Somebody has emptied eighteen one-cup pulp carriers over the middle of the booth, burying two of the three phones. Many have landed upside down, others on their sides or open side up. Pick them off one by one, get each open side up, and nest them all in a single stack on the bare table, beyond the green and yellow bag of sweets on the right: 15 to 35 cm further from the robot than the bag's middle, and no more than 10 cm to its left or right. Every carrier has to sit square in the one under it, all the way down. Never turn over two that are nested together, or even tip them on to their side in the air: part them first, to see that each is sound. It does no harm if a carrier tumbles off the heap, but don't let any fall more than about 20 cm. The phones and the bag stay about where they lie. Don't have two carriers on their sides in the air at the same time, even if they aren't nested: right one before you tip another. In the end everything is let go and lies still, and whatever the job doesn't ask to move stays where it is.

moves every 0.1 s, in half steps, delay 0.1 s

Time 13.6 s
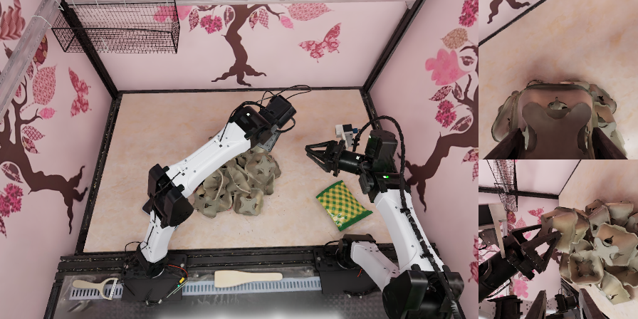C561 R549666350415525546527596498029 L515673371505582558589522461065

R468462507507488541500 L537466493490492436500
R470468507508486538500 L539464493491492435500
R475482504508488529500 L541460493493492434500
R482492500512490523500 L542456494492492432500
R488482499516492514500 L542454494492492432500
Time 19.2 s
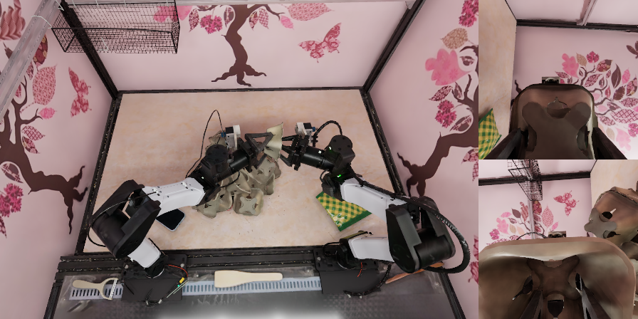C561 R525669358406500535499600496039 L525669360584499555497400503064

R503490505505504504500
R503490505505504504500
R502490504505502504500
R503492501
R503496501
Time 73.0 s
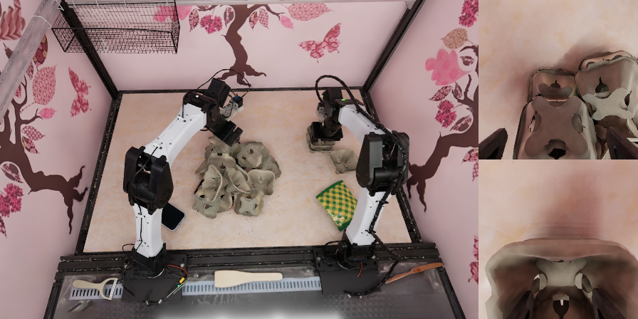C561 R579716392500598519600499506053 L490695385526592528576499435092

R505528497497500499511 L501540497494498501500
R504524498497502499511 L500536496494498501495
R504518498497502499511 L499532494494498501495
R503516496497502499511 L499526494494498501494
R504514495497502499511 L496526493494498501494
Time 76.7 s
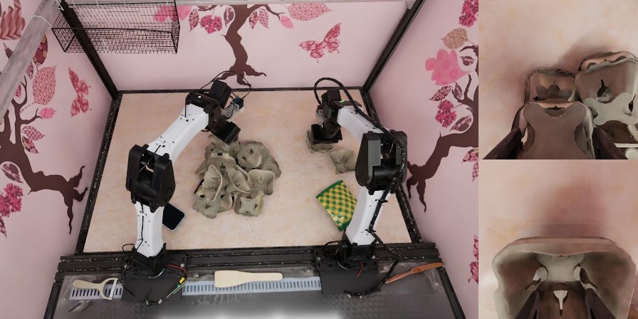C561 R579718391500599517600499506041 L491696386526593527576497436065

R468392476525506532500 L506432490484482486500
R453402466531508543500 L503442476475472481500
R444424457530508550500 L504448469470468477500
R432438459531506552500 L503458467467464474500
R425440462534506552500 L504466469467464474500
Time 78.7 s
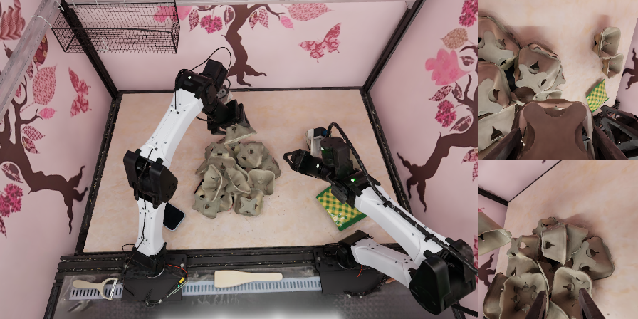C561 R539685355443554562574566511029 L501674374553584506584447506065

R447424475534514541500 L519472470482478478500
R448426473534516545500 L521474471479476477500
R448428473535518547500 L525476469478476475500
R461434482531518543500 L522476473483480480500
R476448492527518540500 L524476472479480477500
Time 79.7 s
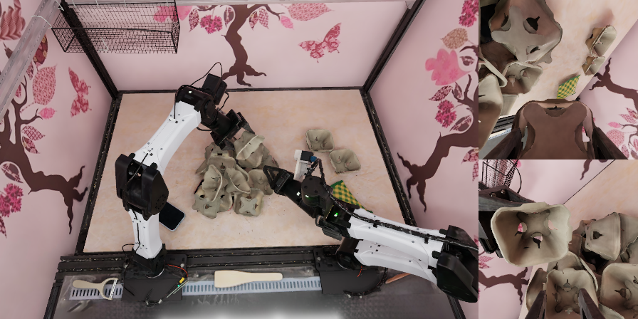C561 R522680343438524574556580522029 L506678365567574497565444552065

R503466505510504515500 L520478481476482479500
R502470504509502513500 L517478485478484480500
R504474503508502512500 L514478484481486480500
R500480500507500510500 L511484478477486482500
R500482500504500507500 L507480483486490485500
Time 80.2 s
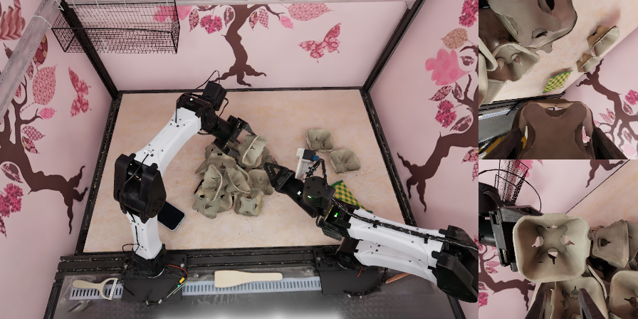C561 R522677344438518576553582524029 L509680362574567493552450569065

R500488500 L506480486488494486500
R500494500 L506482486491494487500
L506484486494496488500
L504482487497498490500
L503476489500500491500
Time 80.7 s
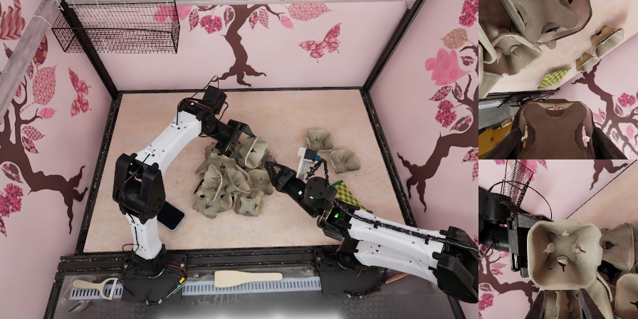C561 R522675344438515577550583525029 L510682361576564491547455576065

L502472490503502492500
L501474488503502492500
L501474488503502492500
L501476488503502492500
L500484491
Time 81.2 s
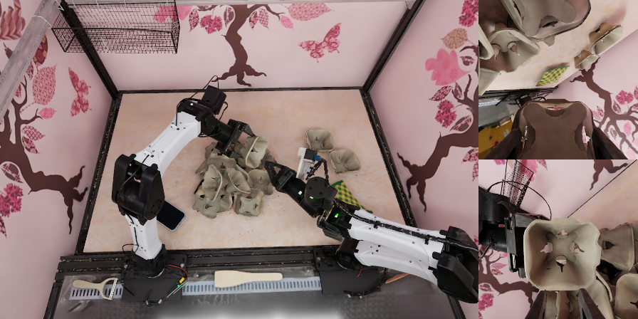C561 R522675344438515577550583525029 L510680360578562491546454576065

L500496496
L500506500
L498508501
L499506503
L499504503
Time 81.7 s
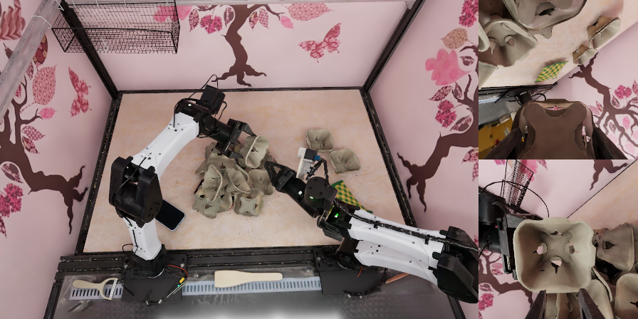C561 R522675344438515577550583525029 L511679359579560491545452575065

L499504503
L499504503
L499504503
L499504503
L499504503
L499504503
L499504503
L499504503
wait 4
R490486512502500504500
R479472524503502505500
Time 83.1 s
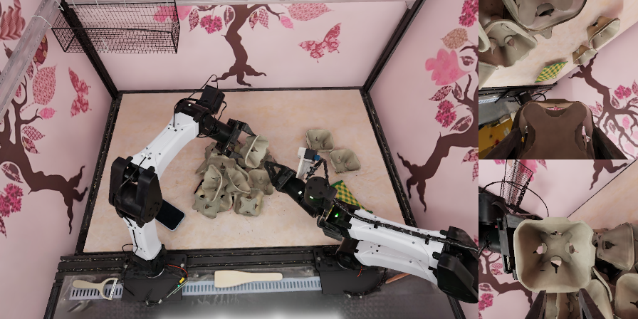C561 R522675344438515577551583525029 L510679360579560491545452575065

R461476542504502507500
R450482557505502511500
R463488546506502512500
R468486539508500512500
R471476535509498513500
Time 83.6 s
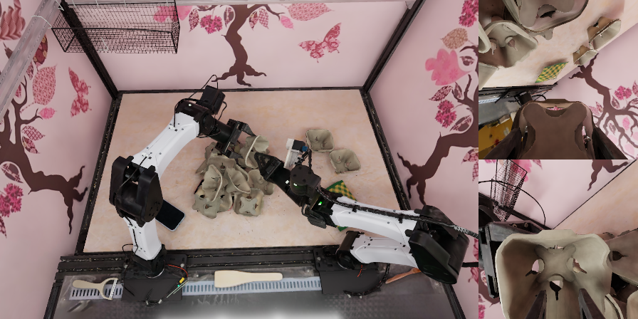C561 R515677353440518578552582522029 L510679360579560491545453576065

R473480532509498513500
R480494522507498510500
R488496508506496508515
R495490503506498508515
R498486501505498506509
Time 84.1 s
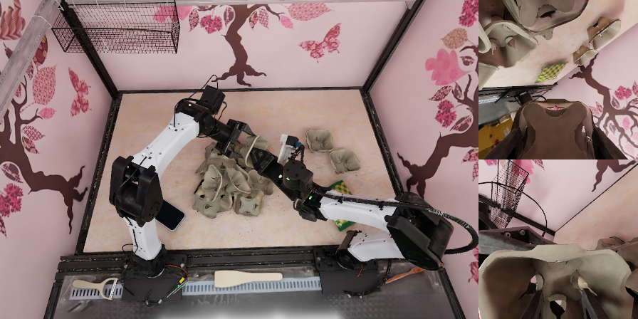C561 R511677358439515578550584523038 L510679360579561491545453576065

R500488500505498506500
R499492498
R500494500
R501498497
R502504499
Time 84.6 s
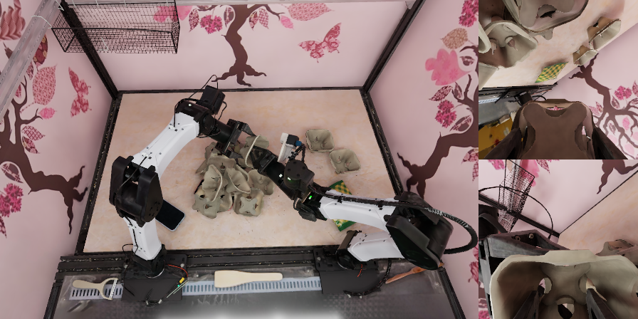C561 R511675358439511578547584525043 L510679360579560491545453576065

R501504497500500500523
R501504497500500500523
R500496496501498502512
R501496497500500500511
R501498497500500500511
R501498497500500500511
R501498497500500500511 L502500499501500502529
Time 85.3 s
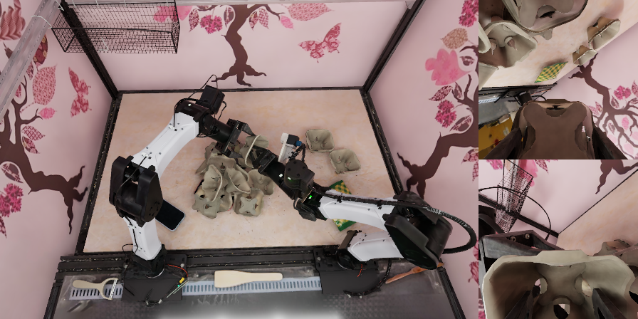C561 R511676358439512578548584525054 L510679360579560491545453576065

R501498497500500500511 L500500500501500502529
R509498495499500498511 L485496505501500502517
R518500491498500496511 L470490511
R540510495491498487511 L449486519504502503500
R557524502484498477511 L432486526506506504500
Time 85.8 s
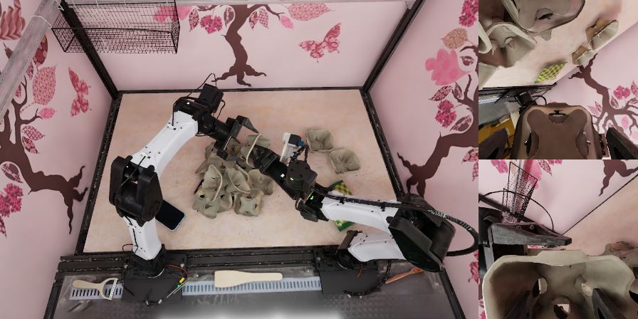C561 R512673357438509578546585526054 L508678361579561492545452576092

R573544516476496463511 L444494517515514508500
R576562522470492455511 L462504504521524510500
R553564516470490459511 L481510489518524509500
R549556513470486459511 L488512490522524511500
R553546511470484459511 L488514495527526513500
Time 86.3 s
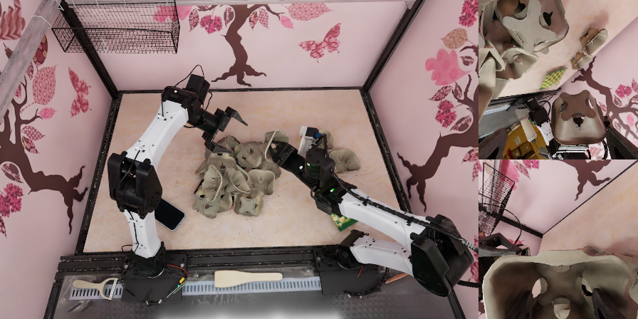C561 R527677362442526578559579517054 L500676366576564494551446567092

R548532511476486465511 L490512498524522512500
R556530512474488466511 L492510502527524513500
R558536508470486464511 L494512501529526512500
R553534507472486467511 L494510501526524511500
R560542512470488464511 L493510499527524513500
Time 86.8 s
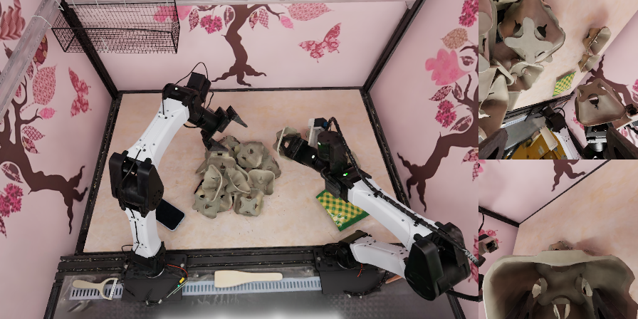C561 R539680367447545572572568510054 L499677367572570495562440550092

R563552508467486461511 L492510502530526514500
R555546506469486466511 L494510501527524513500
R564544506469488466511 L493512504530524514500
R565544505467486465511 L491514505532526515500
R553540502469486471511 L493512504527522513500
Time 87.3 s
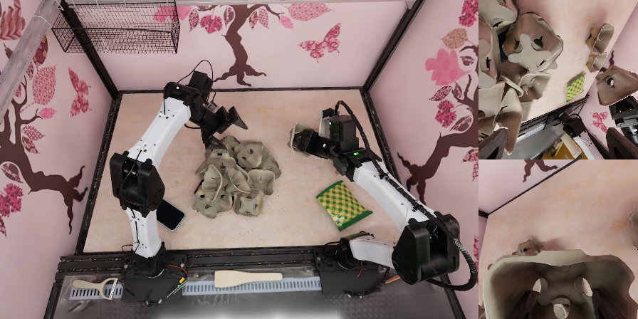C561 R552685373456564563584554504054 L498677368566575498571437531092

R560542503468488467511 L494512505531526513500
R564546499464486465511 L494512510536528513500
R552538496469488471511 L495510507532524510500
R561542496468492467511 L495514507535526511500
R563546492463492463511 L492520506538528512500
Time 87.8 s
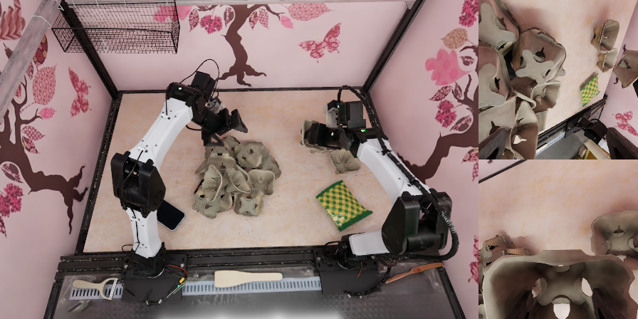C561 R563689378466578553592538503054 L497680370561579502579439511092

R553538493468494469511 L493510504532522510500
R556542491468496467511 L494506505537524510500
R553544484465496466511 L495498507540524509500
R550540488466496468511 L496498505539524507500
R547540487468496469511 L496500505538522508500
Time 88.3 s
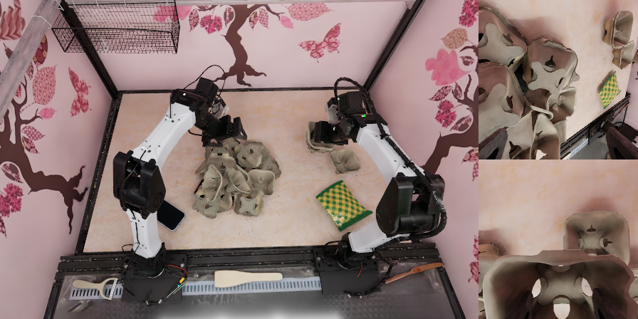C561 R571694381479588542598522503054 L496687371556583505583445492092

R544540480468498472511 L496500506537520506500
R538536478471498474511 L496500506534518505500
R533532481472498476511 L498496505531516504500
R527526477475500481511 L499488507529514503500
R523522479476500483511 L499488507526512502500
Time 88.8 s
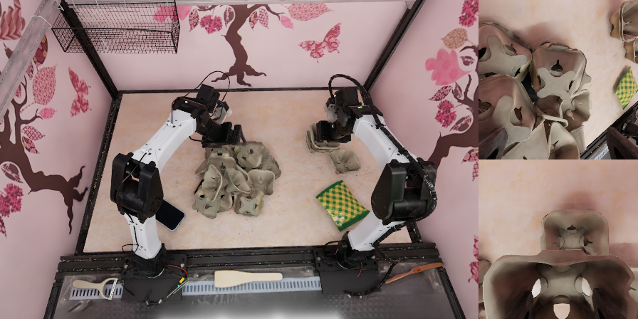C561 R576698383491594534600508504054 L495691371553584510584450478092

R522522477477500485511 L500490504523512502500
R521524476477500485511 L498494501523510502500
R519524475478500489511 L498490501521510501500
R514520475479500490511 L498482501518506500500
R511516477481500494511 L499482503513506500500
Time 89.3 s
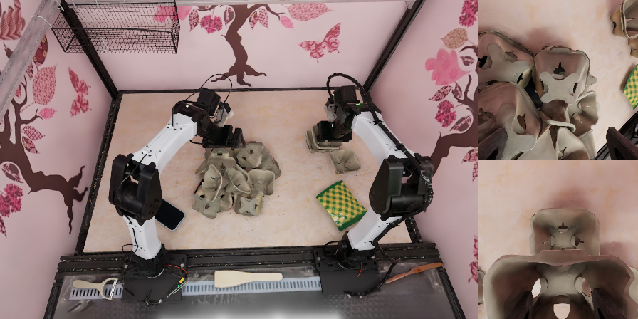C561 R579699383497595531600502504054 L495694372552584513583453470092

R508516476481500494511 L500482500513504500500
R508516476482500496511 L499482498512504501500
R508516476482500496511 L499482498511504499500
R506514477483500497511 L499482498511502499500
R505510479487500497511 L500486500508502498500
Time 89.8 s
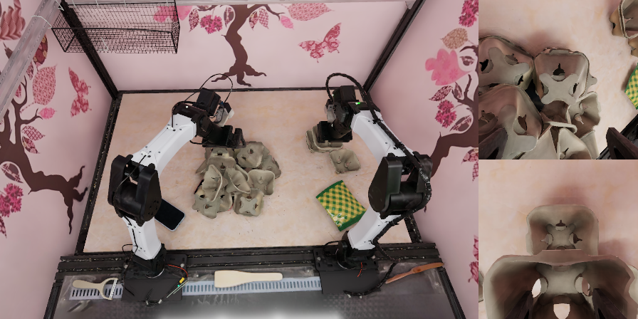C561 R579700382498596528600501504054 L495693372552584515583454467092

R503506485490500498511 L500492500
R503504489495502498511
R502502495497500499511 L500504500
R502500499500500500511 L500504500
R500500500500500500511 L500504500
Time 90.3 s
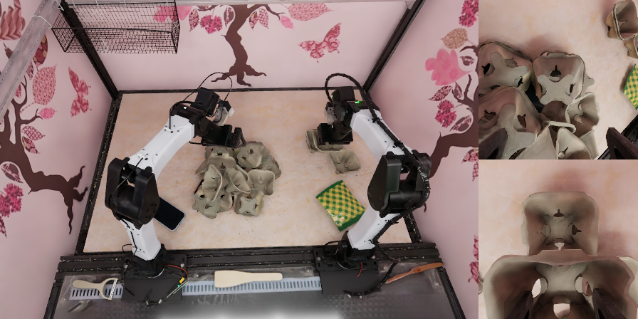C561 R580701380499597523600500504054 L495691372553583517582455465092

R498500501500500500511
R498500501501500502511
R501500502501500502511
R499500503501500502511
R498500501501500502511
R498500501500500500511
R499500503500500500511
R499500503500500500511
R499500503500500500511
R501500502502500499511
R501498502502500499511
R501498502502500499511
R499504516503500501511 L508510503
R499508530503500501511 L513518504497500499500
R498522553503500501511 L530542510495500496500
R496534567504500500511 L541566515495500494500
R498530557504498500511 L539566514495498494500
R498534539504498500511 L538562512495498494500
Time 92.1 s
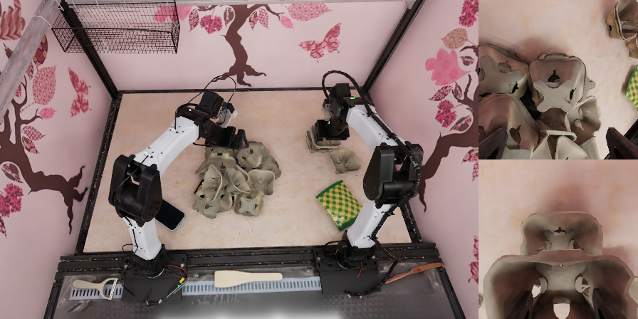C561 R579705387499597523600500504054 L498694373554582517581454464092

R500500500500500500511 L500500500500500500500
R500500500500500500511 L500500500
R500498496500500500511 L492500493
R501498497500500500511 L495500494
R501498497500500500511 L495500494
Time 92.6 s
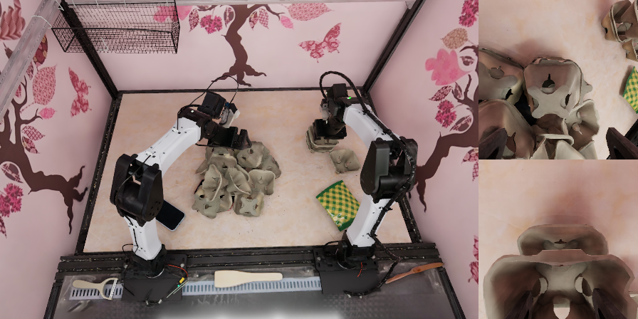C561 R579708390499597523600500504054 L500695373556581518580453463092

R501498497500500500511 L495500494
R501498497500500500511 L493500495
R501498497500500500511 L493500495
R501498497500500500511 L495500494
R501498497500500500511 L495498494
R501498497500500500511 L495498496
R501498497500500500511 L496500497
R501498497500500500511
R501498497500500500511
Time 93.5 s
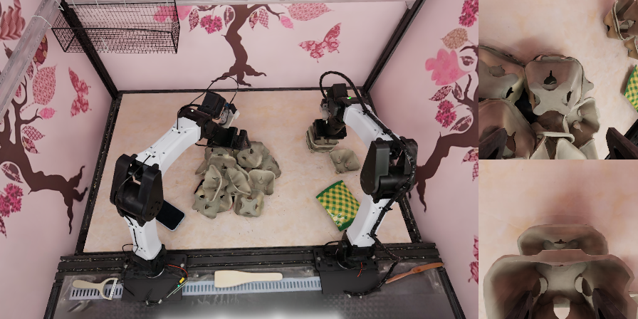C561 R579708390499597523600500504054 L500695373554582517581454464092

R501498497500500500511
R501498497500500500511
R501498497500500500511
R501498497500500500511
R501498497500500500511
R501498497500500500511
R501498497500500500511 L493496499499500498500
R501498497500500500511 L487494497498500496500
R501498497500500500511 L487494496
R499498498500500500511 L482492496495498496500
R499500498500500500511 L482490496495498494500
R499502498500500500510 L484490495496500493500
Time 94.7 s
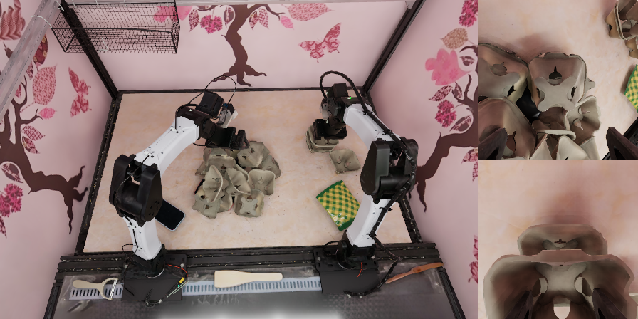C561 R579708390499597523600500504054 L498695372554583516581453465092

R499502498498500501510 L489490497499500494500
R498500501500500500510 L494492496
R499500503500500500510 L499492498
R499498503500500500510 L501492497502502495500
R499498503500500500510 L502492499502502495500
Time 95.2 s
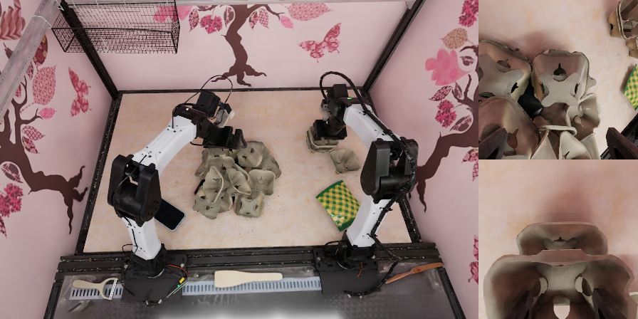C561 R579708389499597522600500504054 L496694372554583515582452467092

R499498503500500500510 L502492499502502495500
R499498503500500500510 L502492499502502495500
R500498504500500500510 L502492499
R500498504502500499510 L503494501
R498498505502500499510 L504496503
R498498505502500499510 L503496505
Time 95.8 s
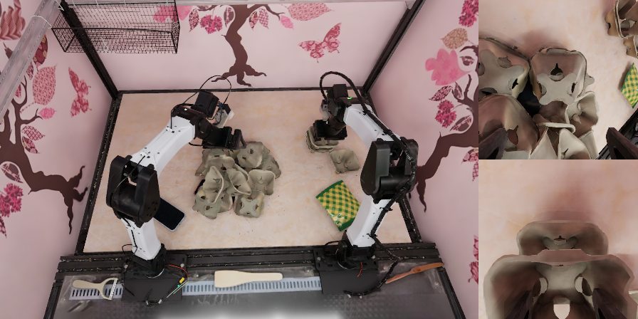C561 R579708389499598522600500504054 L496694371556582514581451467092

R498498505503500501510 L503496505
R500500504501500502510 L503496505
R499502503500500500510 L503498505
R499500503500500500510 L502498504
R499502503500500500510
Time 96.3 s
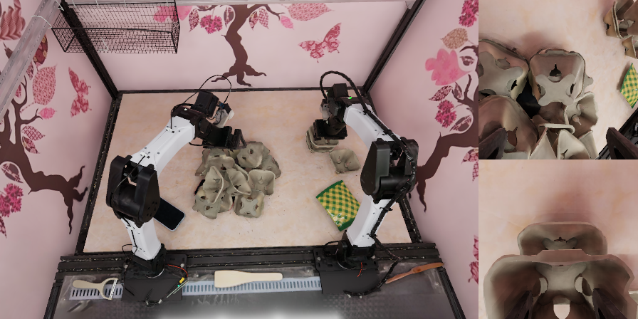C561 R579708389499597523600500504054 L496694371556581515580451467092

R501504502500500500510
R500504500500500500510
R500504500500500500510
R500504500500500500510
R500504500500500500510
R499504498498500501510
R501504497498500501510
R501504497498500501510
R501504497497500499510
R501504497497500499510 L506508504
R499504498497500499510 L513514504
R500506504500500500510 L530538510
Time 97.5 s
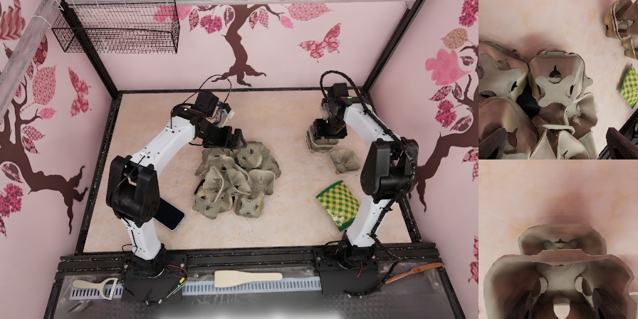C561 R579707390499597523600500504054 L496693372557581515580451466092

R500508509500500500510 L540560513500496500500
R500508509502500499510 L535564511
R502520513502500499510 L532576515493494504500
R501528515504500500510 L525574519494494505500
R500536513503500501510 L523572519496494505500
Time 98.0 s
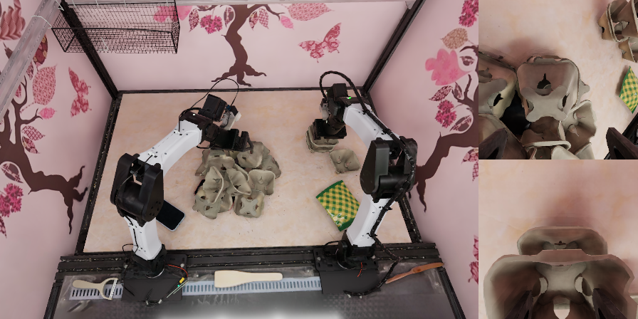C561 R579708391499597524600500504054 L503697373559579517578449464092

R501536506500500500510 L514566515495494507500
R501536502500500500510 L513570507493494508500
R503534501500500500510 L508570503489494510500
R502534499500500500510 L505572502489494510500
R502532499499500498510 L504574500487496509500
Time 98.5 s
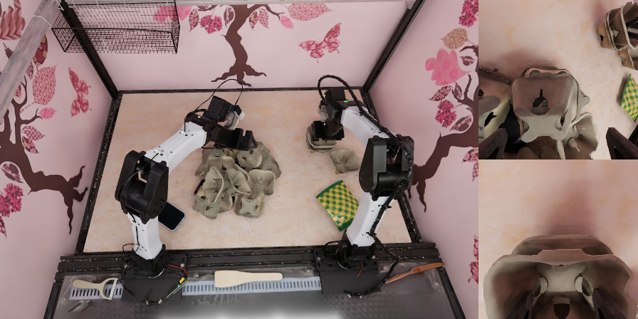C561 R579713392499597525600500504054 L506699376560577520578449463092

R504532498499500498510 L504576498485496510500
R503532496497500499510 L500580496485496510500
R503532496497500499510 L502582495484496513500
R503526496497500499510 L498582492484496513495
R503522496498500501510 L495582491484496513495
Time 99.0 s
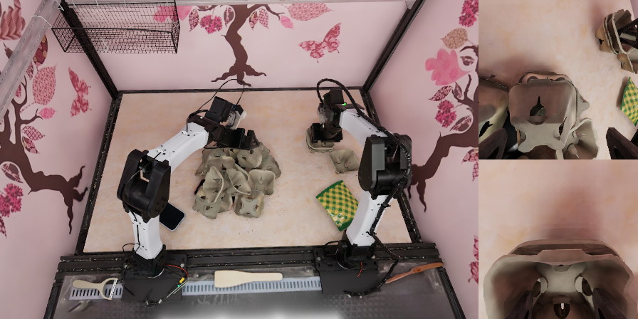C561 R579717392499597525600500504054 L508700377561576522577449462092

R502516495498500501510 L494580488481496512494
R502516495497500499510 L493576486481496512494
R504514494497500499510 L493576486481496512494
R504514494497500499510 L493574486481496512494
R502514495497500499510 L492570484483498511494
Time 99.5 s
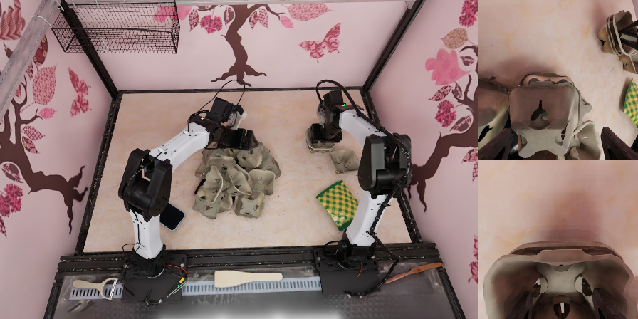C561 R579718392499597525600500504054 L508702378561576522578449463081

R503510496497500499510 L492568484483498511494
R502504499500500500510 L492566484483498511494
R501502497500500500510 L492566484483498511494
R501502497500500500510 L491564482483498511494
R502500495497500499510 L491562482483498511494
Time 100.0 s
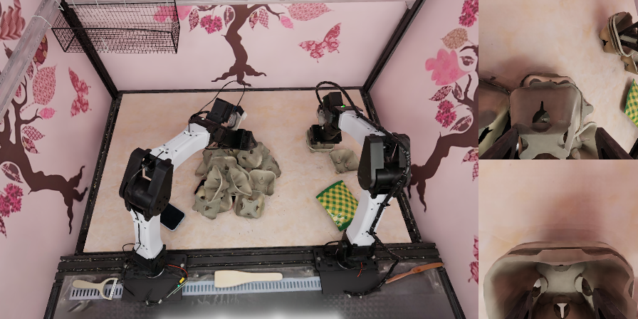C561 R579719392499597525600500504055 L508703378560577522578449463070

R500500496497500499510 L493558481483498511494
R500500496498500501510 L493556481483498511494
R500500496498500501510 L492554479483500511494
R500500496498500501510 L494552479482500509494
R502500495499500498510 L494552479484500508494
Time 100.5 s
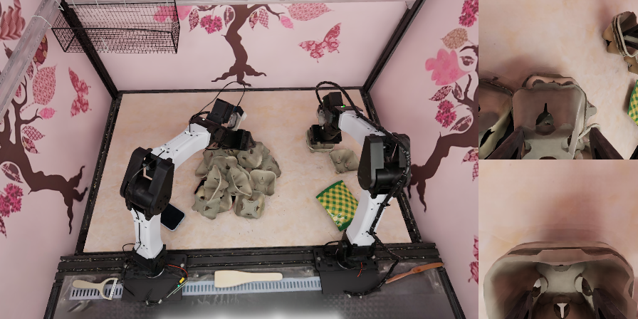C561 R579719392499597525600500504055 L508704379559577523579450464059

R501500497499500498510 L494548479484500508494
R500500496500500500510 L493546481484498508494
R500500496498500501510 L493544481484498508494
R500500496498500501510 L492544479484500508494
R500500496500500500510 L494542479486500507494
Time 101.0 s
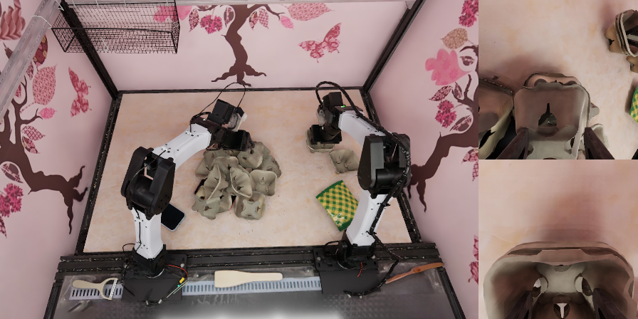C561 R579719392499597525600500504055 L508705379559578522579451464048

R501500497499500498510 L495540478485500505494
R501500497497500499510 L495540478485500505494
R501500497498500501510 L497538477485502505494
R499500498498500501510 L499536476485502505494
R499500498500500500510 L501536475485502505494
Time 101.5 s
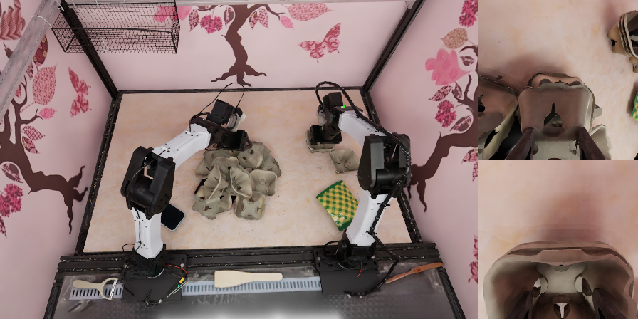C561 R579719392499597525600500504055 L507706379558578523580451465038

R502500499500500500510 L501536475485502505494
R502500499500500500510 L502536477485502505494
R502500499500500500510 L502534477487502505494
R500500500500500500510 L502534477487502505494
R500500500500500500510 L503534479487502505494
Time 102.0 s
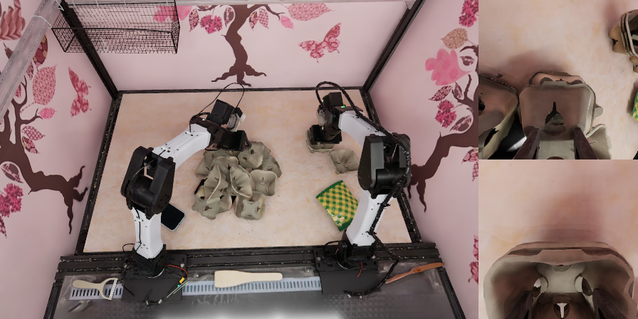C561 R579719392499597525600500504055 L507706379558579522580451466029

R500500500500500500510 L503534479487502505494
R500500500500500500510 L503532479487502505494
R500500500500500500510 L503532479487502505494
R500500500500500500510 L503532479488504504494
R500500500500500500510 L503532480489504505494
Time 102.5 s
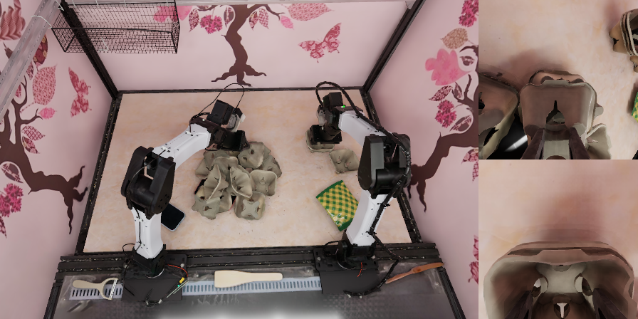C561 R579719392499597525600500504055 L507706378558579522580451466019

R500500500500500500510 L503532480489504505494
R500500500500500500510 L502530481489504505494
R500500500500500500510 L502530481489504505495
R500500500500500500510 L504530482489504505495
R500500500500500500510 L503530483491504505495
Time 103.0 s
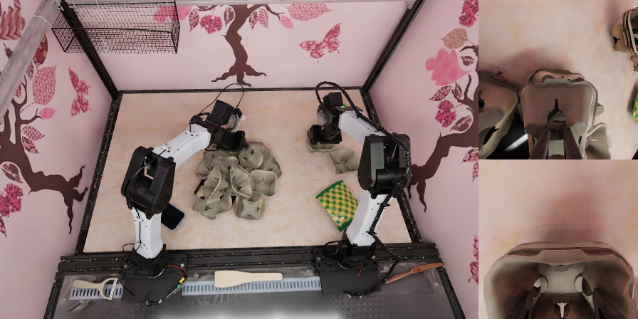C561 R579719392499597525600500504055 L507707378557579521580451467009

R500500500500500500510 L503528483491504505495
R500500500500500500510 L503526483491502505500
R500500500500500500510 L500522487493502504500
R500500500500500500510 L497522490493500504500
R500500500500500500495 L497522490493500504500
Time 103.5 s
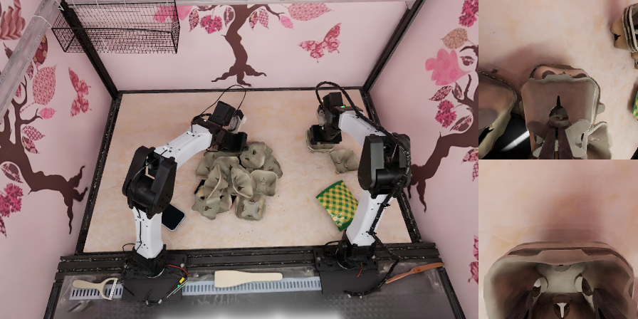C561 R579719392499597525600500505055 L508707377557579520580450466000

R500500500500500500495 L497522490493500504500
R500500500500500500494 L497522490493500504500
R500498504502500499494 L497522490493500504500
R499496507503500501494 L497522490493500504500
R497494511504500500494 L497522490493500504500
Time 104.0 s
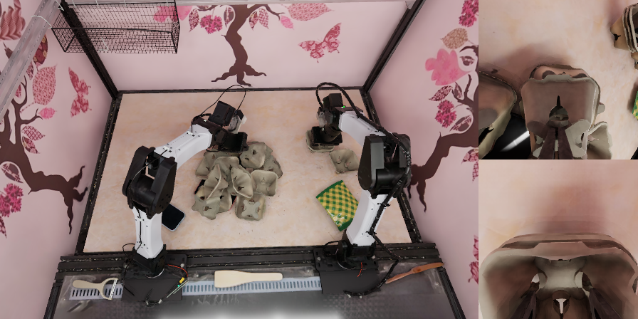C561 R579720390499597522600500504047 L508707377557579520580450466000

R500500500500500500500 L500500500500500500500
hold
hold
hold
L500502500500500500540
L500502500500500500540
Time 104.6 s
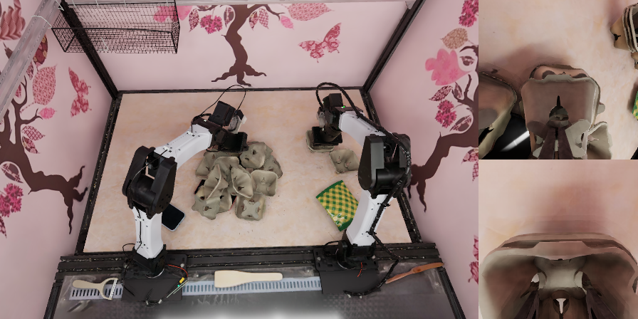C561 R580720390499597522600500504043 L508707377558579520580450466008

L498502501501498502540
L488508504500496504540
L485512505501496506540
L471522515501494511528
L462534522500492513513
